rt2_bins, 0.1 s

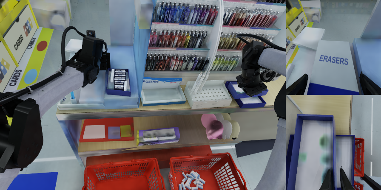R 418 -608 54, -1 -57 -82, -100 -2 3, 14. L 667 31 76, 89 -4 -45, -5 -100 0, 86. Camera 53 -5 553, 62 -21 -76, -20 -97 11

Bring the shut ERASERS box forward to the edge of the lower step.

0 129 127 137 126 123 128 215 128 128 129 128 128 128 42
